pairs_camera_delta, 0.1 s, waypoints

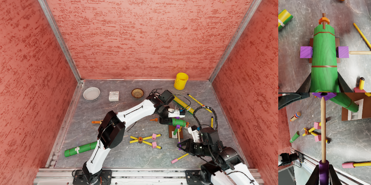R 222 292 746, -65 17 74, 70 50 50, 14. L 190 174 836, 53 57 62, -9 77 -63, 38. Camera 883, 1 -63 -77

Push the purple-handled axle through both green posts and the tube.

R: position x=+0 y=-2 z=+4 rotation rx=+0.3 ry=-0.5 rz=-0.4 grip=-14 | L: position x=+0 y=+0 z=+0 grip=-38
